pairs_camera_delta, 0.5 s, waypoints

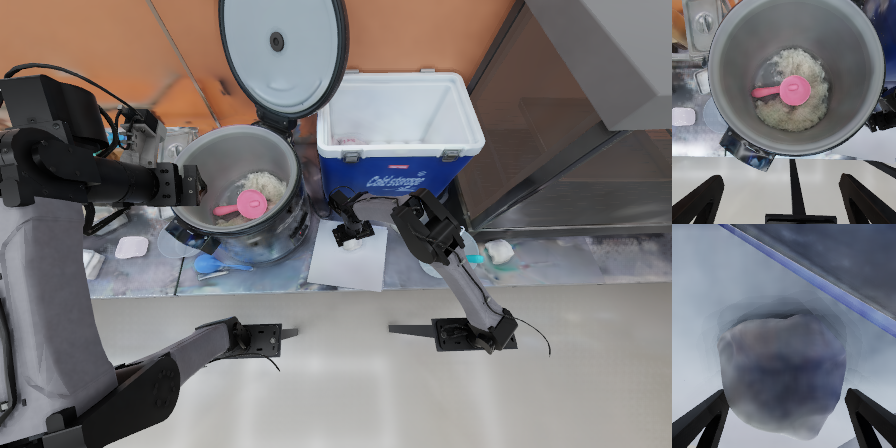R 63 55 896, 2 43 90, 94 -31 13, 92. L -302 -68 448, -4 -8 100, 100 -3 4, 92. Camera 882, 1 -40 -92

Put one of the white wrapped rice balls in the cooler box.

R: position x=-8 y=-5 z=+10 rotation rx=+1.9 ry=-2.1 rz=+0.4 grip=-11
